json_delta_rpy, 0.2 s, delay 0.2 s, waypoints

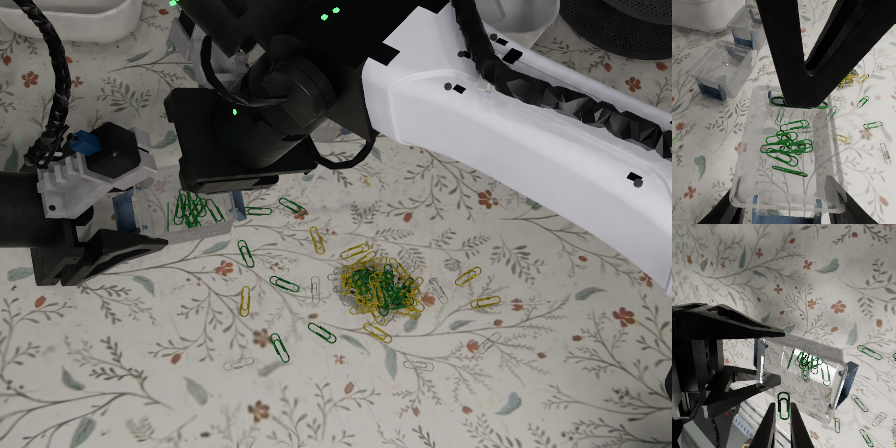R 258 82 133, -2 51 -86, 31 -82 -49, 10. L 251 130 75, 21 -78 -59, -96 -27 1, 56. Camera 3 3 704, 36 -5 -93, -1 -100 5

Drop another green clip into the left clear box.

{"right": {"position": {"x": -42.1, "y": -49.7, "z": -6.9}, "rotation": {"roll": -12.1, "pitch": -5.8, "yaw": 16.6}, "grip": 0.28}, "left": {"position": {"x": -0.1, "y": 7.5, "z": 0.6}, "rotation": {"roll": -0.1, "pitch": 0.0, "yaw": -0.2}, "grip": 0.15}}
